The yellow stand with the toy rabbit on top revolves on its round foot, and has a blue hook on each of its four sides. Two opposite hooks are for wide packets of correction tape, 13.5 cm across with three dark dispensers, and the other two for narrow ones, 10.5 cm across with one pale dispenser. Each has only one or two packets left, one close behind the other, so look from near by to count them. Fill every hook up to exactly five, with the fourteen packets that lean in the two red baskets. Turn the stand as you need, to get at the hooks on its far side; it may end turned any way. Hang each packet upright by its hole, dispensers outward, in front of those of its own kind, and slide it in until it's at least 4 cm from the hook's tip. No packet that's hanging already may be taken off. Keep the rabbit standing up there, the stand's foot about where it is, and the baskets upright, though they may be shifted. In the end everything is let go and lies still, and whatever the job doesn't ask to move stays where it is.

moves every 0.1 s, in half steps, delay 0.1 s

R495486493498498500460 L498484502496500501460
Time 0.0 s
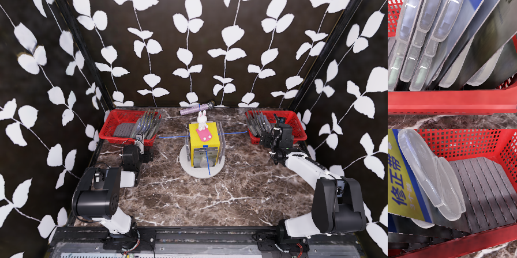C551 R600684389530557577595488472095 L435701388496542591599516497094

R491474486496496499460 L498470502493500503460
R481440475493490496460 L494434507487500503460
R472404471491486496464 L489400512485500505465
R453366479488476491474 L485378511475502509474
R440358484482470490492 L480382500465500511491
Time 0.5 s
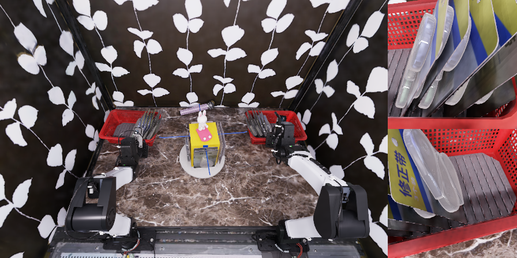C551 R598673387527559576596486476021 L434685391496544590598517496021

R439386499472468486500 L478398489454500512500
R445420508467470484500 L478410479448500511500
R461470510466476486500 L480438471451500509500
R473506500468482489500 L482470469455498508500
R484514490476488490500 L486506470459498507500
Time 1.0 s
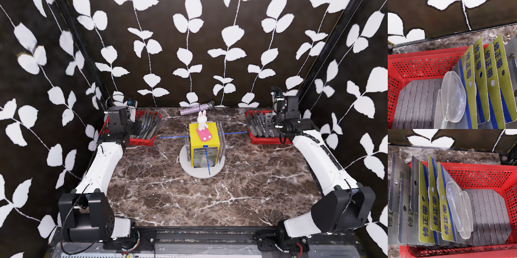C551 R589653392519565573597479493021 L432657394494555583597522492021

R485500495485490495500 L487516475464498506500
R485488501493492496500 L488504481474498504500
R487486503497492497500 L489494487485498505500
R489490502497494497500 L488488491489498504500
R489494502498494498500 L487488493491498504500
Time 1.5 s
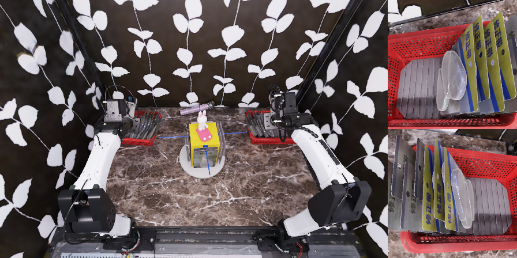C551 R588654391519570569597476497021 L431658392493567574597522489021

R489492502 L488482497493498505500
R489492502 L488480497493498505500
R489492502 L486478499493498505500
R491490502 L488484499493498505500
R495492503 L488492497495498503500
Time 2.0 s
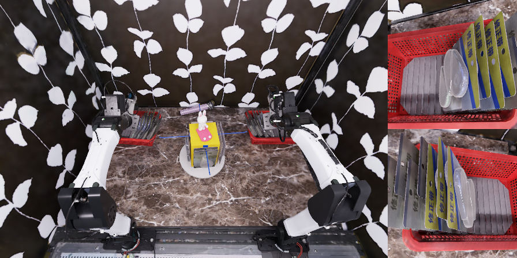C551 R587653391518570569597476499021 L431654392493569572597523488021

L489498495
L489498495
L490496498
L490496498
L492494500
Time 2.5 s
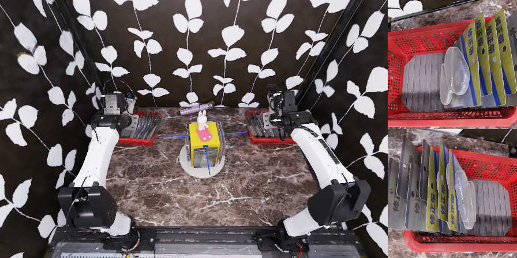C551 R586653392518570570597476499021 L430654391492570571597523488021

L494494501
L498496502
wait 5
R504506511 L508506508
R506514520500500502500 L517510516
R512528540499500504500 L529524533498498498500
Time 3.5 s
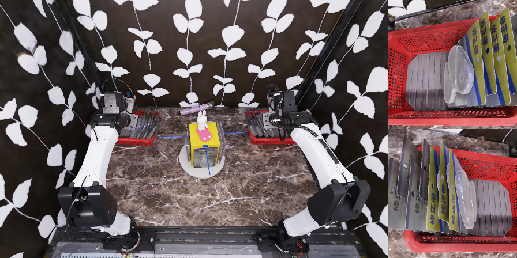C551 R586654392517570569597476500021 L429655392490571570596524489021

R518534557499500506500 L540530550499498496500
R523538571501500506500 L541538565502496492500
R525536573505502505500 L530538566504496493500
R520532566505500505500 L521532560506494491500
R516522555507500504500 L510522554508494494500
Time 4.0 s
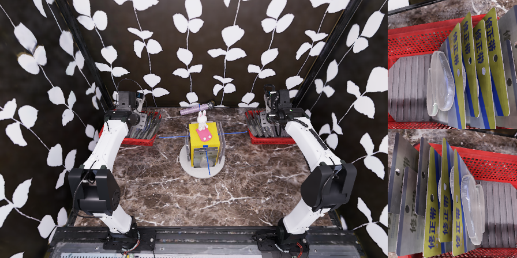C551 R588665403516574565598479501021 L436665402492575566597522487021

R516512549507500504500 L506512546510496494500
R514508540508500502500 L503508540510496494500
R514506536508500502500 L505506534508498494500
R514506530508500502500 L504506530507498495500
R514502522506502501500 L503500523507498495500
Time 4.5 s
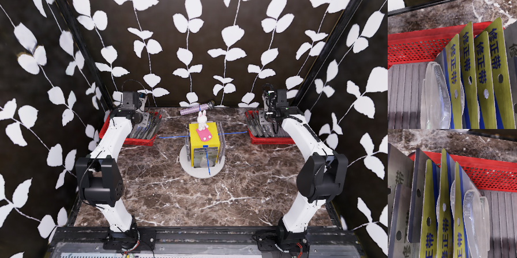C551 R589669409514574566598480502021 L436669408492574567597521488021

R512500519506502501500 L502500519505498495500
R512502519 L500502518505498495500
R514504522 L498506520505498495500
R515508524 L496510520503498495500
R516506520 L496508518503498495500
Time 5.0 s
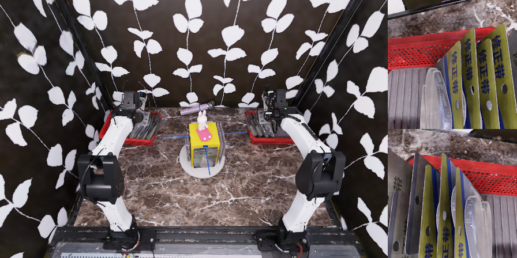C551 R590671411513574566598480502021 L435671410492574567597521489021

R515500516 L499504514503498495500
R512494511 L504498511505498495500
R512494511 L504494509505500495500
R512494509 L504494509505500495500
R512494509 L505494507505500495500
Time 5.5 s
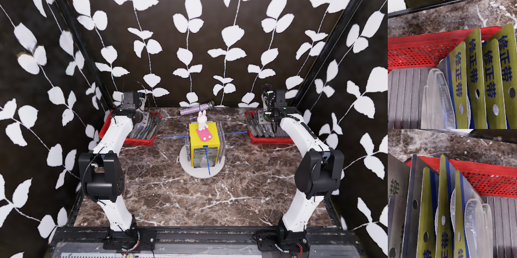C551 R590671412513573567598481502020 L435672411491574567597521489021

R510496508 L505496507505500495500
R507498506 L503498505
hold
hold
L499504496
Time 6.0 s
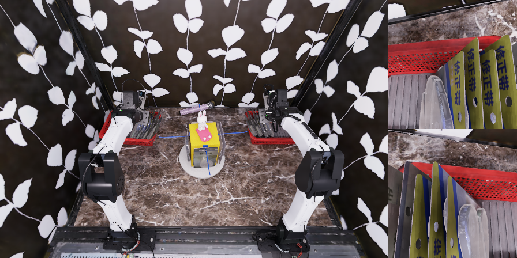C551 R591671414514572568598481500020 L435671412493572569598519490021

L499506496
L499506496
L501506496
L501506496
L501506496
L501504496
hold
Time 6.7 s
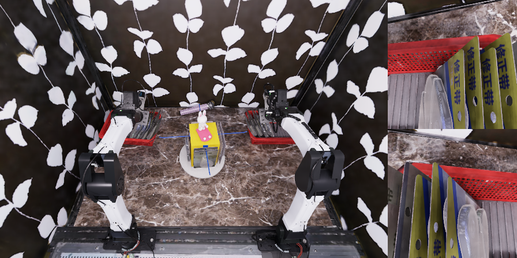C551 R591671414514572568598481500020 L435671412493572569598519490021

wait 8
L502504502
L501512504
L502520502
L502526502
L502520502
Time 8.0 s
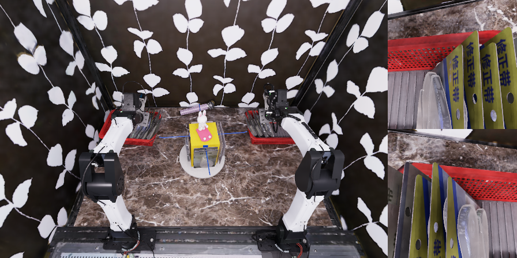C551 R591671414514572568598481500020 L435675411493573568598519490021

L503514505
L503508507
L503512505
L503510503
L503510503
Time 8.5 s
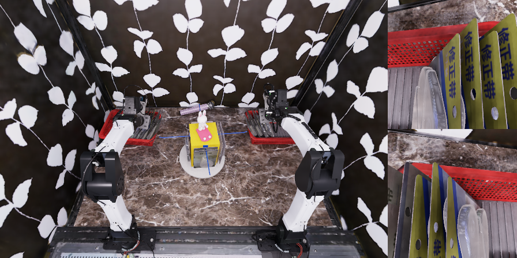C551 R591671414514572568598481500020 L435679411493573568598519490021

L503508505
L503506505
L503502505
L503502503
hold
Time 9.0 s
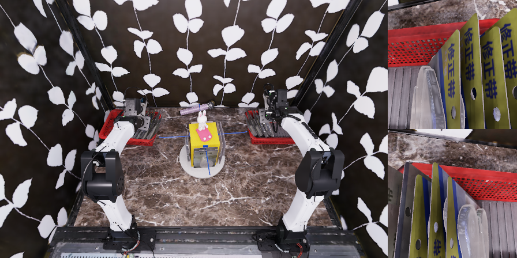C551 R591671414514572568598481500020 L435680411493572569598519490021

hold
L490502500499500504500
L478502499498498508500
L464502498497498514500
L448502496496498520500
L439500497495498523500
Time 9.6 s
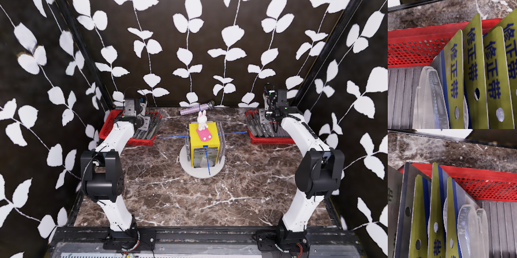C551 R591671414514572568598481500020 L433680411491572569597522490021

L440500495495498523500
L456500496496500518480
L470500497497500514480
L482500498498500510494
L493508494495502503500
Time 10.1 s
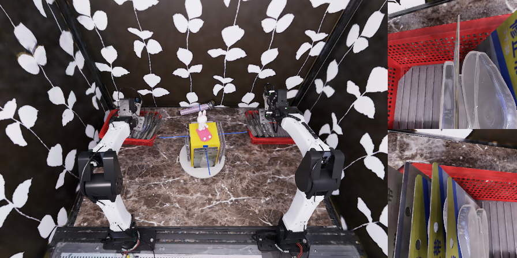C551 R591671414514572568598481500020 L426679411484571569595530491003

L495508495
L495508495
L495508495
L495508495
L495506495
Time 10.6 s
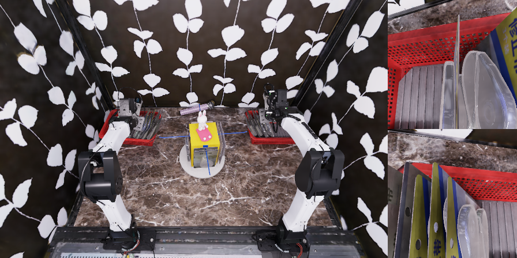C551 R591671414514572568598481500020 L426679411484571569595531490003

L495506495
L495490497
L495474497496498499498
L494438499495498493498
L497406503499500487498
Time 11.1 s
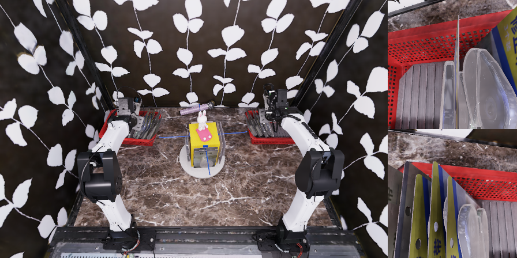C551 R591671413514572568598481500020 L425677410484573567595530489003

L500370510499500477498
L506356512499500469498
L514368476499500459498
L519392435494500454498
L520446402488500460498
